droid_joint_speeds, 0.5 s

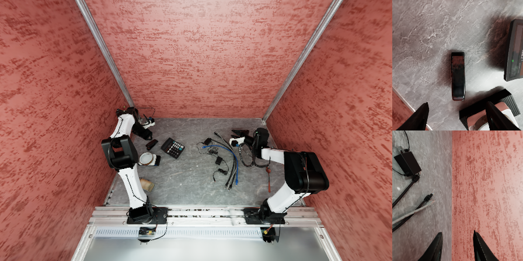R joints -1 101 47 35 -42 -88, 452 -201 157, 71 65 -27, 36 -1 93, 36. L joints 15 127 116 -72 9 45, 448 400 117, 15 -12 -98, -50 -86 3, 68. Camera -54 59 800, 64 -1 -77, 0 -100 1

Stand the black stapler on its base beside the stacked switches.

[0.00, 0.00, 0.00, 0.00, 0.00, 0.00, 0.61, 0.00, 0.00, -0.01, 0.01, 0.00, 0.00, 0.26]
